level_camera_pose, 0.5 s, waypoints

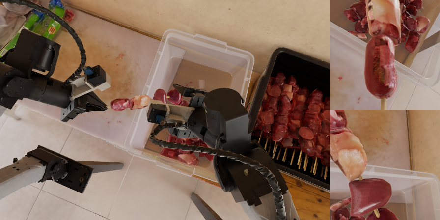R 20 490 148, -54 57 62, 31 -55 77, 67. L -161 524 140, 68 73 -9, 18 -28 -94, 3. Camera 742, 0 97 24, 100 0 0
R505623287446557562531445577067 L460631285568573491518472406003

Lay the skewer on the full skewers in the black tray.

R489628287445567550487434574058 L460631285568573491518472406000
